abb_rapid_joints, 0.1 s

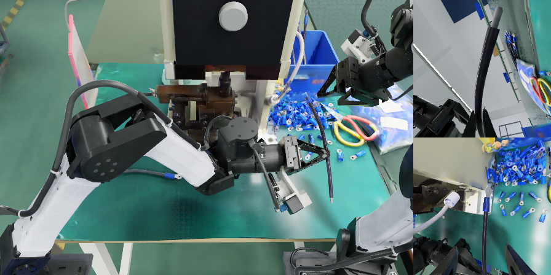R joints -14 80 79 -73 -30 -9, 292 -294 230, 36 44 -83, 8 -90 -44, 53. L joints -65 132 74 60 22 115, 196 -269 158, 5 -100 4, 44 -2 -90, 6. Camera -252 -15 708, 67 -2 -74, -2 -100 2
T_ROB_R: MoveAbsJ [-14.2,80.3,79.3,-73.3,-30.0,-9.1], vmax, fine, tool0;
T_ROB_R: g_MoveTo 53.3;
T_ROB_L: MoveAbsJ [-65.3,131.6,73.6,60.0,22.2,115.0], vmax, fine, tool0;
T_ROB_L: g_MoveTo 6.4;

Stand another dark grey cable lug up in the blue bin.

T_ROB_R: MoveAbsJ [-14.0,80.3,78.9,-73.0,-30.4,-8.9], vmax, fine, tool0;
T_ROB_R: g_MoveTo 53.8;
T_ROB_L: MoveAbsJ [-65.3,131.7,73.7,60.0,22.3,115.1], vmax, fine, tool0;
T_ROB_L: g_MoveTo 0.0;
